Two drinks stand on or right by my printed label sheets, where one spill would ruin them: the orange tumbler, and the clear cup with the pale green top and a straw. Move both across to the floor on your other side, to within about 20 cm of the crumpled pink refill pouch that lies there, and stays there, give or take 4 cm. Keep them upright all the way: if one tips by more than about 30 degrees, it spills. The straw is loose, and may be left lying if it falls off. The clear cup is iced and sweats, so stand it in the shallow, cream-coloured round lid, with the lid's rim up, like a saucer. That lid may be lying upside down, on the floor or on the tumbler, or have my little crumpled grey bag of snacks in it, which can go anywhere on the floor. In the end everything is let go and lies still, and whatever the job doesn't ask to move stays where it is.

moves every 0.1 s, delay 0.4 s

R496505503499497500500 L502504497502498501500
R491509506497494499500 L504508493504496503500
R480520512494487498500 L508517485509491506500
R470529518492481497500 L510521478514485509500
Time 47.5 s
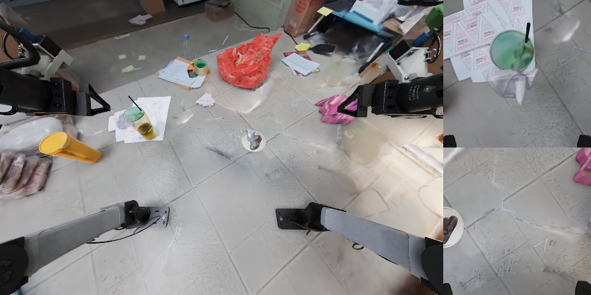C566 R587567308501589546600500499092 L408567306500588547600500500092

R460539523490475496500 L511530475517478512500
R454543524488471495500 L508538477519471514500
R449546522488469493500 L503546487519465516500
R447546520489468492500 L496548496521459518500
R446545516490468492500 L492543506526457518500
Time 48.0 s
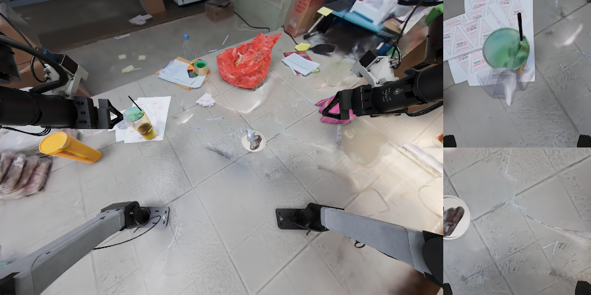C566 R580575311495592539599500512092 L414574303493582557600505504092

R446544513490468491500 L492539513531457518500
R445543510490469491500 L494531521537460516500
R443541509492469491500 L498525527542465514500
R447532511496472493500 L500514529544472510500
R451524510498475494500 L503509529543478508500
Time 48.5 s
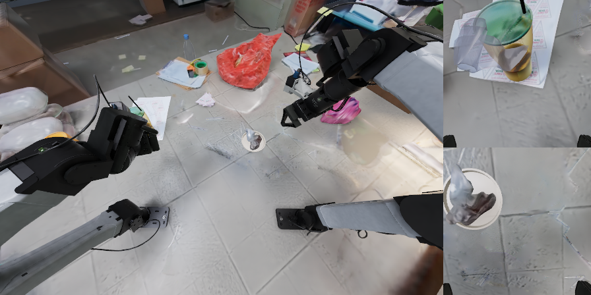C566 R557595319490598516585500552092 L423598300459566564591522535092

R463514510500481496500 L505498525538485505500
R472509509501486497500 L509492523534491502500
R485501508502491498500 L507487516526496499500
R491496508503495500500 L505487511519498498500
R494494508504497501500 L504488507512500499500
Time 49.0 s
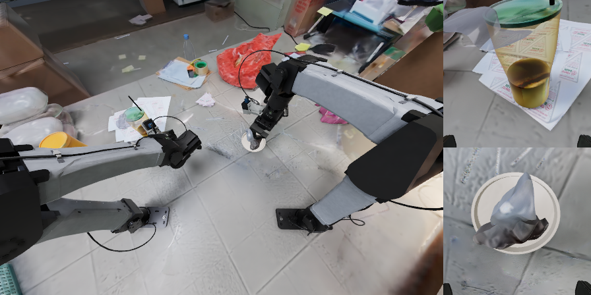C566 R537613318498600497562503578092 L424615309427535558567521571092

R494494507504497501500 L504490506508500501500
R495494506503498500500 L503492505505501502500
R495494506503498500500 L503493505504501501500
R495495506503498501500 L502494503503501502500
R497498503 L501496502
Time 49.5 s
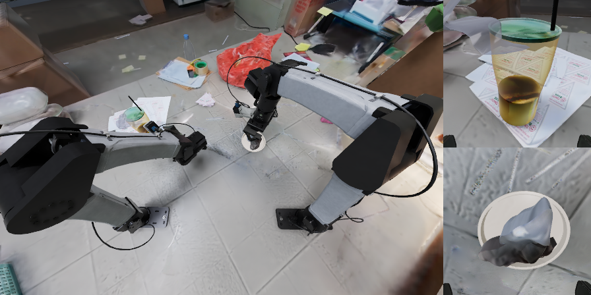C566 R531617319501600496554503584092 L425615314421520558560503580092

L502497502
hold
hold
hold
hold
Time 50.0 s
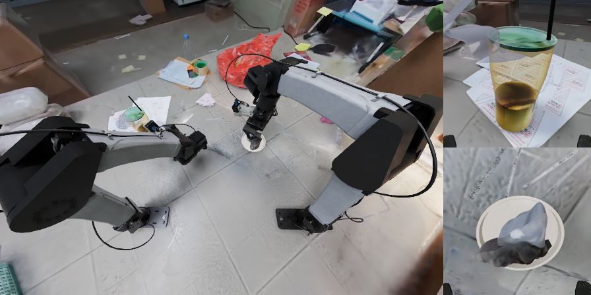C566 R530616320501600498552501585092 L426613315421516560560500580092

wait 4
R499504501 L497501503499498499500
R499508501 L494502506500496499500
R500518499 L487503513499492499500
R501527496 L479505518499489500500
R504537491495500497500 L472506522499486500500
R505540489494500497500 L469506524499484500500
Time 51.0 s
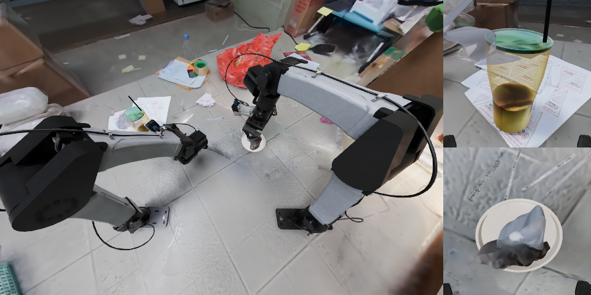C566 R530616321500600500552500585092 L427613316421516560560499580092

R505539489495500497500 L469506522499485500500
R506535489495500497500 L470505519501487499500
R506530489495501498500 L473504513501489498500
R506528489495501498500 L476504510501491499500
R506523488496501498500 L478504508500492499500
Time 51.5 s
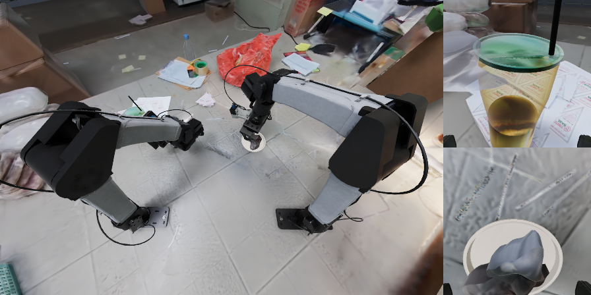C566 R528624324499600502552499586092 L418614324413516546547502588092

R506519488496501498500 L478505506499493500500
R506514488495501498500 L480504506499494499500
R506511489496501498500 L482503505498495500500
R506510490496501498500 L486503503497496500500
R506510490496501498500 L489503502498497500500
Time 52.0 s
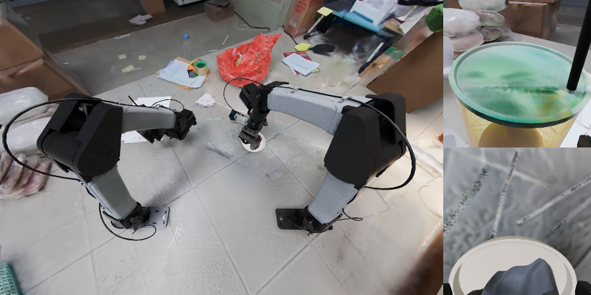C566 R528633324499600502552499586092 L409615329407516534534500594092

R506509490496501498460 L492503502
R506510490496501498460 L493502501
R505508492497501498460 L494502500
R503505495498500499467 L494502499
R502503496498500499476 L494502499
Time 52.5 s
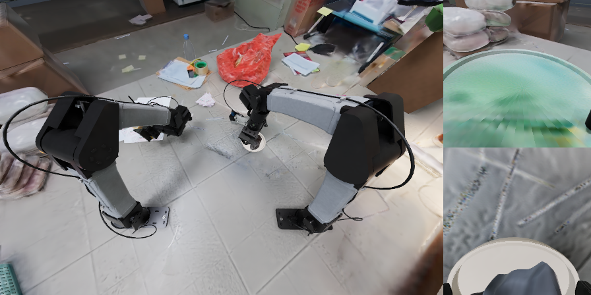C566 R529634323499600502552499586081 L405616331406516530530500595092

R502503496498500499479 L494502499
R502503496498500499479 L496502498
R502503497498500500479 L498502498
R501503497 L499502499
R501503497 L499502499
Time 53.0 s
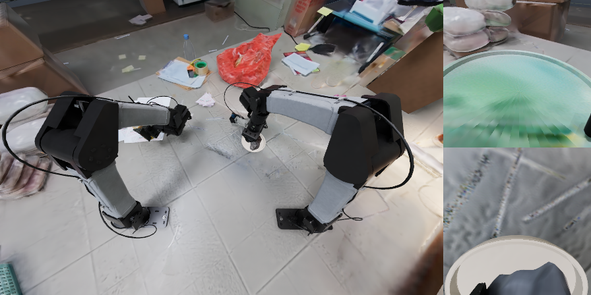C566 R529635322500600500552500586041 L404616332406516529529500596092

R502503498 L499502499
R502503498
R502502498 L500501499499500500470
R502502499 L500501499499500500470
R501502499 L500502499499500500483
L500501499500500500483
L500501499500500500483
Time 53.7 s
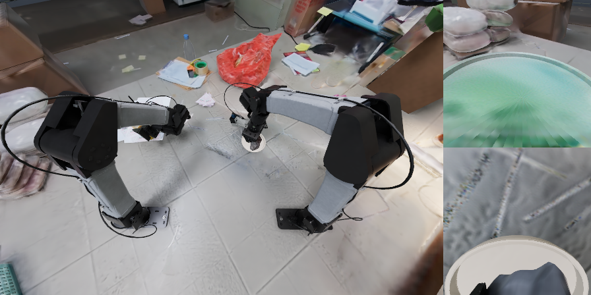C566 R529635322501600500552500586041 L403616331405516528529500596086

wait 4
R500499500 L500500500
R500498501 L500498500
R499492502 L500493501
R498487503 L500488502
R496474505 L501476504500503500490
R493461510504500502490 L502464505500505500490
R485450508508497504490 L506450506499510500490
R477443506511495506490 L509437505498514502490
R467447486511489506490 L517436506493520506490
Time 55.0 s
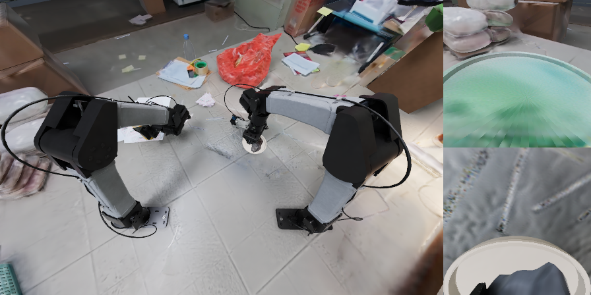C566 R531636319503600494552503586041 L403616331405516528529500596080

R457449473513484508490 L523443506489525509490
R455459456513479508490 L538458509485534512490
R458472444510477507490 L548469513485541512490
R466487450508480507490 L561478517487550512490
R471496460508483508490 L570482521492556510490
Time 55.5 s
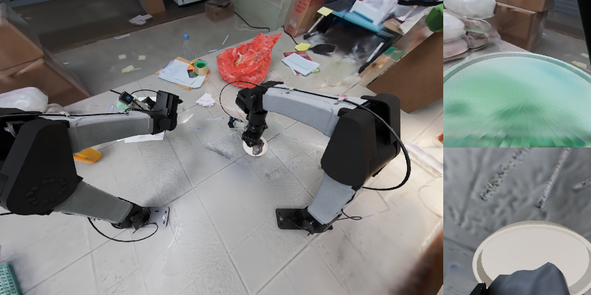C566 R528629311507599489546507589041 L406602336412517545543484589080

R480503478508490508490 L579486521496560508490
R484507490507494508490 L585489520498563506490
R487504501507497508490 L591490514501566503490
R487501505507498507490 L594488509503567501490
R487497506506499507490 L596488502505568499490
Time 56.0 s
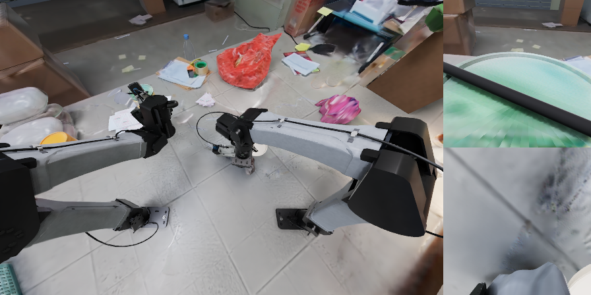C566 R516631288509599493518506598041 L424596341446517582583497555080

R487497506505499506490 L595492496505567499490
R487497506504499506490 L596501489504567499490
R487497506504499506490 L597499485505568498490
R487496506504499506490 L586493484509561495490
R487496506504499506490 L574492482510554494490
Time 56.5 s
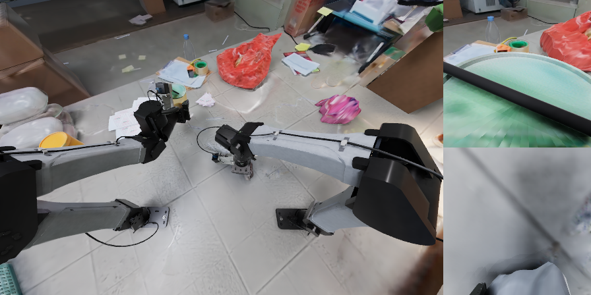C566 R515637285507600495515504599041 L451599346510521597599499490080

R487496506504499505490 L553500483510540495490
R487496506504499505490 L538504486509529496490
R487496506504499505490 L525502491509519497490
R487496506504499505490 L517500496508512497490
R487496506504499505490 L511500497505508498490
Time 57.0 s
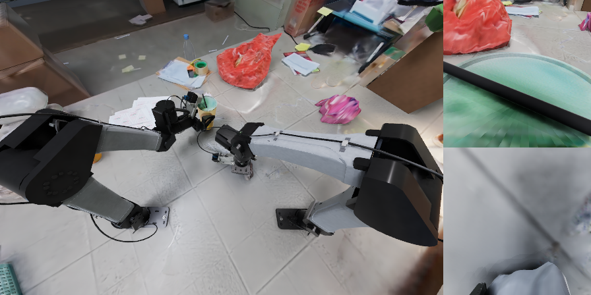C566 R515637285507600496515503599041 L483613342576524561564494423080

R487496506504499505490 L509501498503506499490
R487496506504499505490 L508501498501505500490
R487496506504499505490 L507501498501504500490
R487496506504499505490 L506500498501504500490
R487496506504499505490 L506500498501503500490
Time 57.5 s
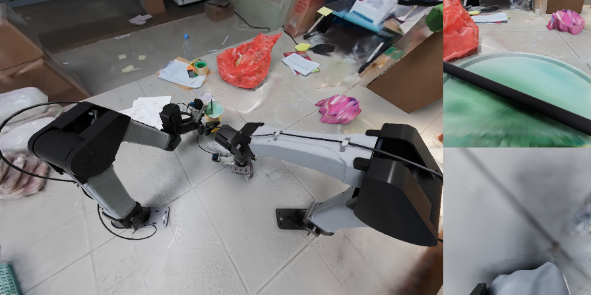C566 R515637285507600496515503599041 L489617340586517549550498413080

R487496506504499505490 L507500498501503500490
R487496506504499505490 L506500498500503500490
R487496506504499505490 L505500498500503500490
R487496506504499505490 L504500498
R487496506504500505490 L504500498
R487496506504500505490 L503500498
R487496506504499505490 L502500498
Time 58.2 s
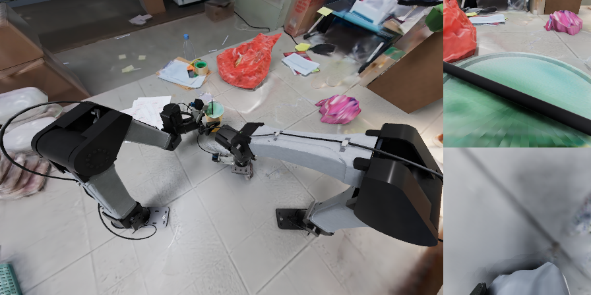C566 R515637285507600496515503599041 L489617341586517548548499413080

R487496506504499505490 L502500498
R487496506504499505490 L502500499
R487496506504499505490 L502500499
R487496506504499505490
R487496506504499505490
R487496506504499505490
R487496506504499505490
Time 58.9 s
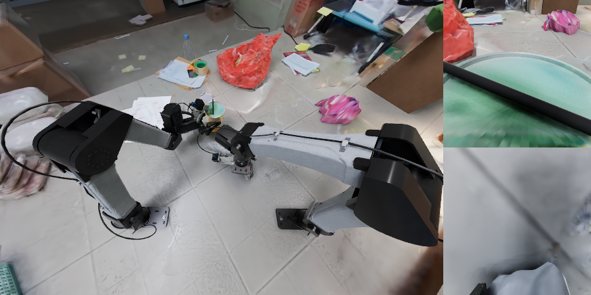C566 R515637285507600496515503599041 L490617340587517546547499412080

R487496506504499505540 L500500500500500500514
R488496506504499505540 L500500500500500500514
R489495505503499505537 L500500500500500500510
R490490504503500504513 L498494502
R491489505503500504506 L497492503503498499500
R492489505503500504500 L497492503503498499500
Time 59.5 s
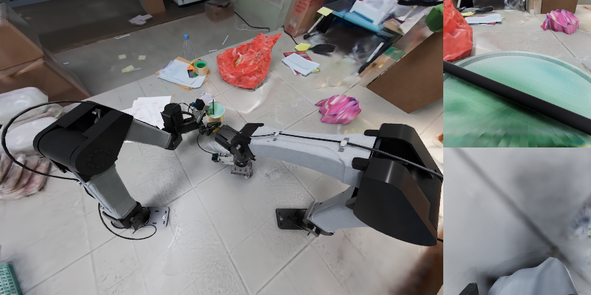C566 R515638285506600497515503599066 L491618340587518545546498411086

R493489506503500504500 L497493503
R493490506503500504500 L497495503
R494490505502500504500 L498496502
R495493504502500503500 L498496502
R497491502 L495496499
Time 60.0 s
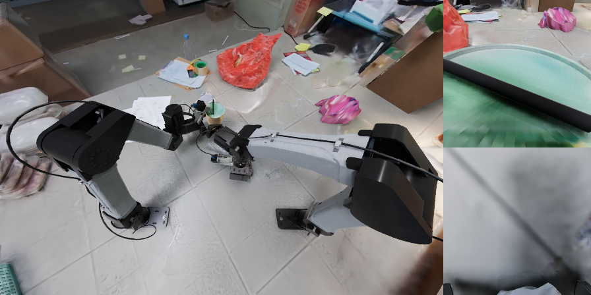C566 R514639285505600497514502599091 L491619339588518545546498411092

R499489501 L492496496
R501478501 L480494491
R503470501 L470489487
R510469510502500500500 L455485485501497499500
R516471519505499500500 L446484484502496500500
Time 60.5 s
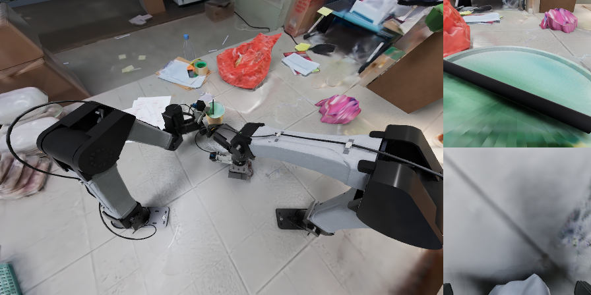C566 R512636287502600500514500599091 L491618340587517545546499411092

R532484530508497498460 L436486489501490501500
R543495540511496497460 L430489493500485502500
R550505540512495495460 L425493496499479503500
R554513533510494492478 L422495499498474503500
R546516519506494490490 L419497498497471504500
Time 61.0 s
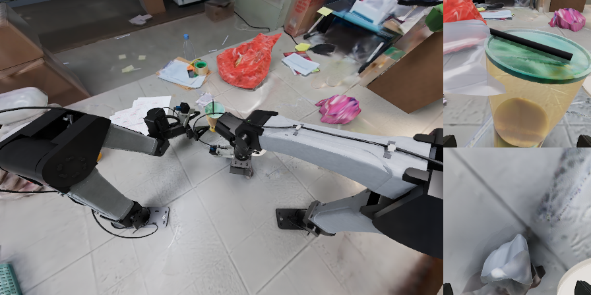C566 R513624290499600503514497599080 L474616335583518552554497416092

R538514511504494491500 L417499496496468504500
R525512503501495492500 L417498489497466504500
R519510499499497494500 L417498484496465504500
R514510496498498495500 L418499476495464503500
R513510496498499495500 L419499472495463502500
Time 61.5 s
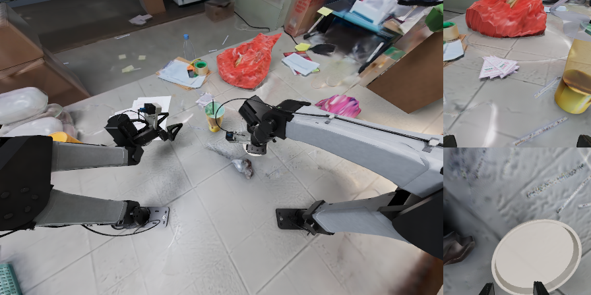C566 R527622305498598519512482598030 L441613334560523576579495439092

R512510495498500495500 L422499464495462501500
R512510495498501495500 L425500459494461500500
R510508496499501496500 L429500451494459500500
R507505498 L432499446494458500500
R504503499 L437500439494456499500
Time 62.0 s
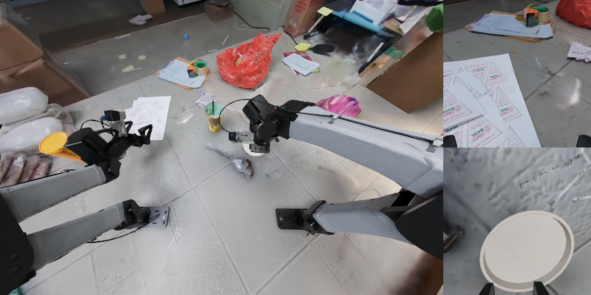C566 R530623307499598520507480598030 L407612325516530594599497484092

L441500434494455498500
L450500436494458498500
L458500439495461498500
L469500453496469499500
L477497464498476500500
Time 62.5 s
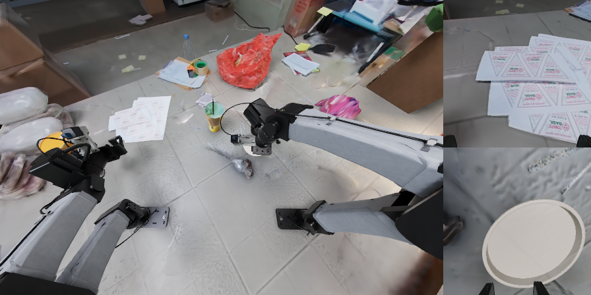C566 R533625305503598519507480598030 L381611303465539585592498538092

L486497479499485500500
L491498488499491499500
L495499494500495499500
L496498496
L497497497
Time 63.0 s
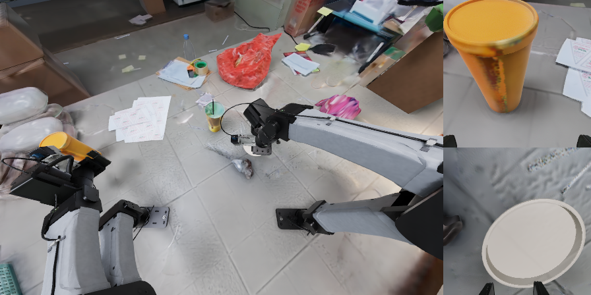C566 R533625306503598519507480598030 L368611284435543562569500572092

L497497497
L497497498
L498496500
L499496501
L499496501
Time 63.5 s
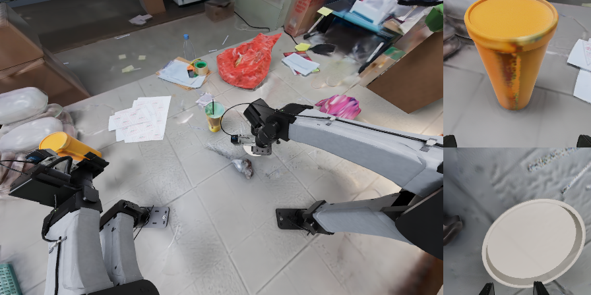C566 R533625306503598519507480598030 L367611282432544559565500576092

L500497501
hold
hold
hold
R500503498 L496501504
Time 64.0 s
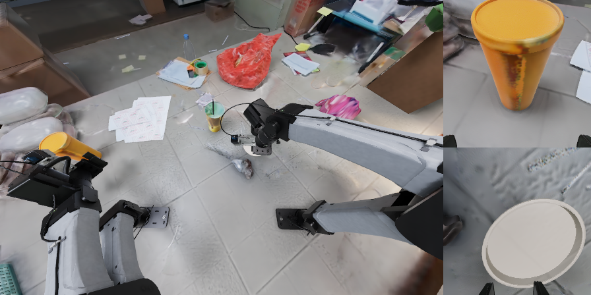C566 R533625306503598519507480598030 L366610281431544558564500577092

R501507495 L493501507
R503514490 L484503514
R504520487499499500500 L477504519
R504523486 L472508523
R504525487 L470510524
R501521491 L472509522
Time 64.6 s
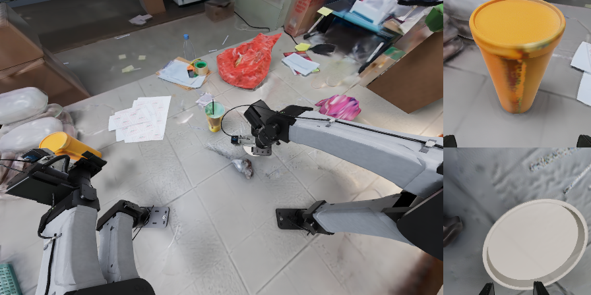C566 R533627305503598520507480598030 L365610283431544558564500577092

R499517493 L475505520
R498512496 L479503517
R498511496 L482503515
R498509496 L485503512
R498508496 L487503510
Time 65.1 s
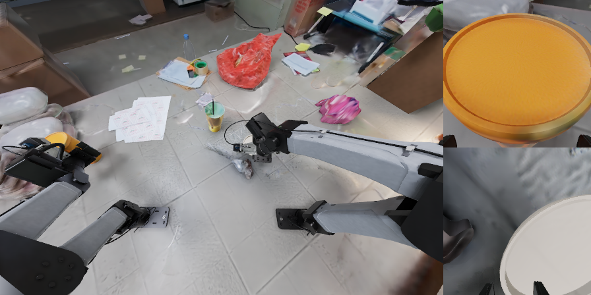C566 R535635301503598520507480598030 L354613292431545557564500577092

R498508495497499499500 L491502507
R498508495 L493501505
R498507496 L496501503
R499505497 L498502501
R499502499500500499469 L499503500
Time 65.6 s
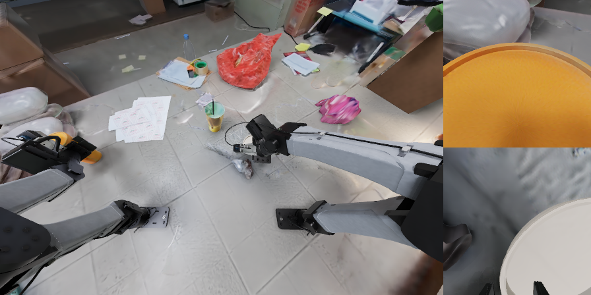C566 R535637302502598521508478597030 L346614299431545557564500577092

R499500499500500500469 L500503500
R500500500500501500492 L500503500
L500503500
L500503499
L501503499
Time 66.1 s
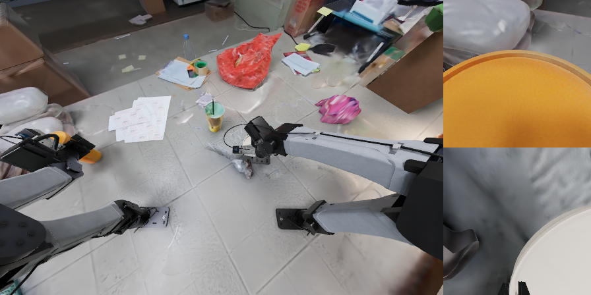C566 R535638300503598520506480598006 L344614300431545557564500577092

L501502499
L501502500
L501502499499501500470
L501502500499501500470
L502502500499501500481
L502502500499501500481
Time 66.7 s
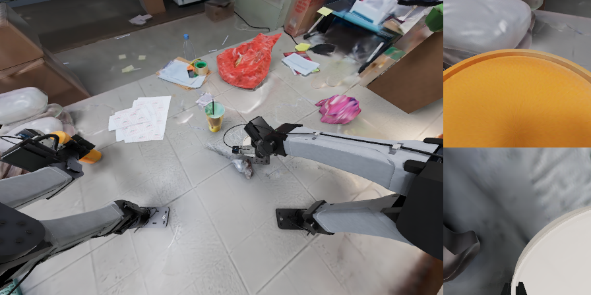C566 R535638300503598520507480598005 L344614300431545557564500577092

L502502500499501500481
L501502500
L501502500
L501502499
L501502499
L501502499
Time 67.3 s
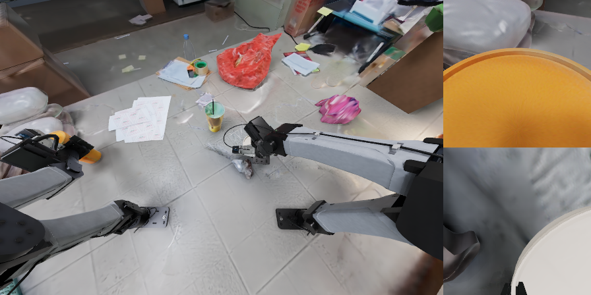C566 R535638300503598520507480598005 L344614300431544557564500577082

L501502499
L501502499
L501502499
L501502499
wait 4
R500499500
R499497501
R499493502
R498488503
R497477505
R495467508
R501459514504501503496
R508455517506502504496
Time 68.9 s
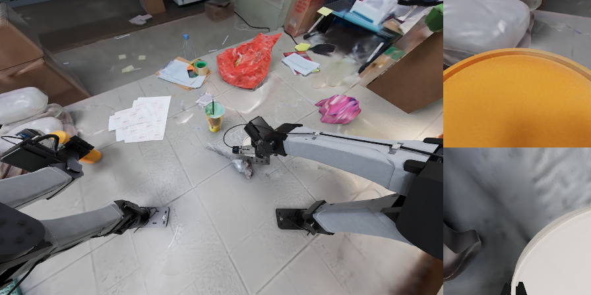C566 R535638300504598519507481598005 L344614300431544558564500577082

R527460520507505504496
R541467522507507504496
R557477519505509503496
R565484514504509502496
R569490508503508502496
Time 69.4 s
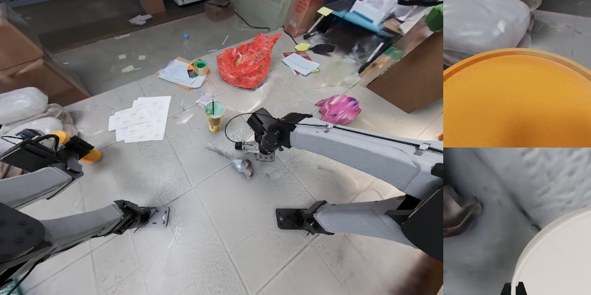C566 R539630301507599515510484598005 L344614300431544558564500577082

R570496501501507502496
R568498503501506502496
R566498509502505502496
R565498516503504501496
R565498523502504501496
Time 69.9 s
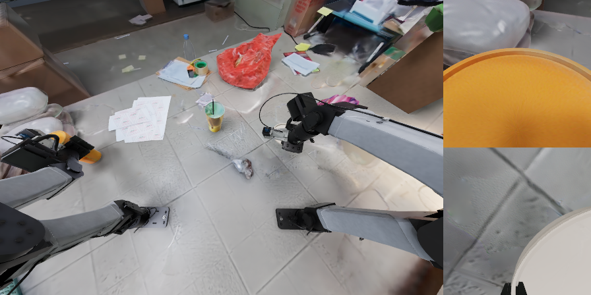C566 R567624308510598517532481593005 L344614300431544558564500577082

R568494527504504501496
R571492525505504501496
R571493517505503500496
R570495513504503500496
R559502509504501500496
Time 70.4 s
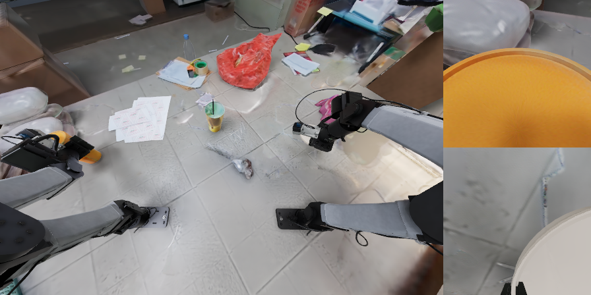C566 R598627310511599512549484586005 L344614300431544558564500576082

R549508506504500500496
R529516505504498500496
R518520507504497500496
R507519507503496500496
R500521502501496501496
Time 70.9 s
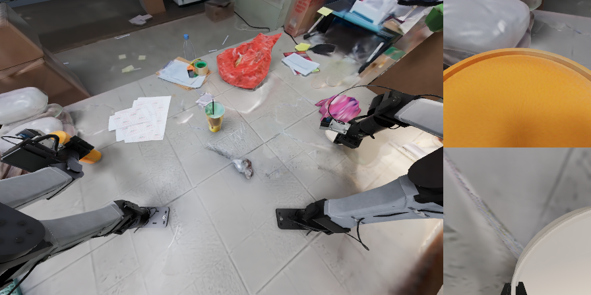C566 R627629313512599511560484578005 L344614300431544558564500576082

R497517499500497502496
R496512498501497502496
R497506500501498502496
R497503499501498502496
R497503499
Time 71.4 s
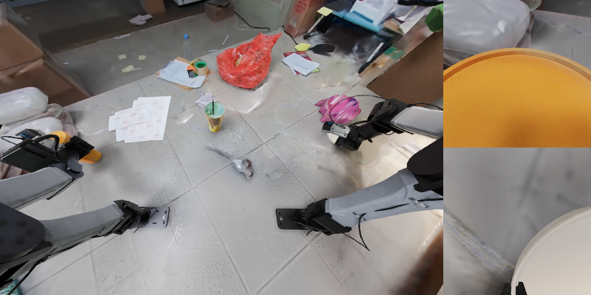C566 R634637315514598514560481578005 L344614300431544558564500576082

R497503499
R497503499
R497503499
R497503499
R497502499
R497502498
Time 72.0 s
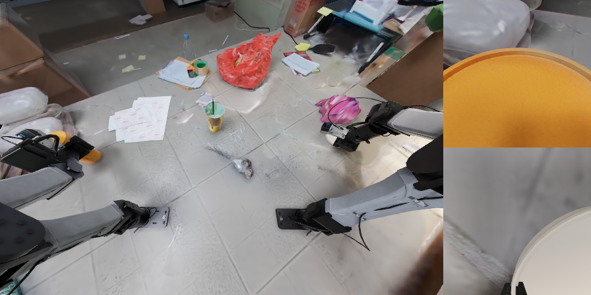C566 R634638315514598514560481578005 L344614300431544558564500576082

R497502499
R497502499
R497502499
R497502499
R497502499500499501524
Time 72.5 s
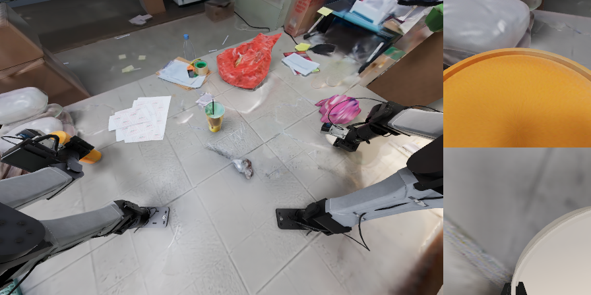C566 R634638315513598515559480578005 L344614300431544558564500576082

R497502499500499501524
R499501499500500500515
R498501497
R498501497
R498501498
R498501498
R499501498
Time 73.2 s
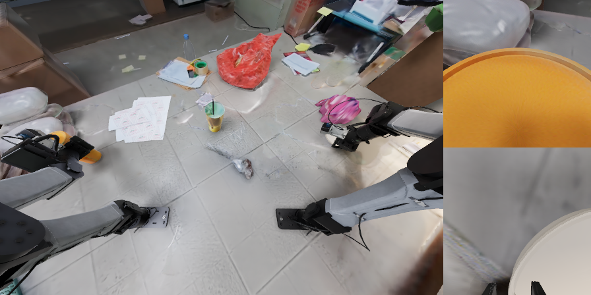C566 R634639315513598516558479579027 L344614300431544558564500576082

R499500498
R500498499
R501495501
R503492503
R506483506
R510474511
R509462522506500497500
R506453532511499496500
R488454541517499499540
R472453549522498502540
R453454556527497506540
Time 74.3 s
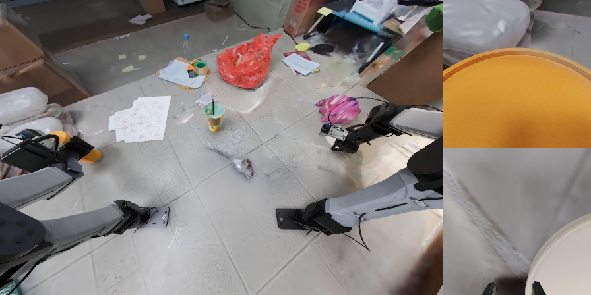C566 R631637312508599509559488580027 L344614300431544558564500576082

R442459558530497509525
R431468552529497514513
R424473545527498517500
R421472538525498520500
R419470533524498522500
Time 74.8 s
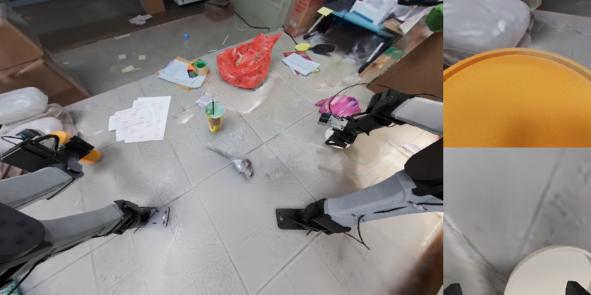C566 R620628323502597525556478580084 L344614300431544558564500576082

R418468527522498524500
R416468522520498525500
R415469515517498526500
R415469510515498528500
R416470502512498529500
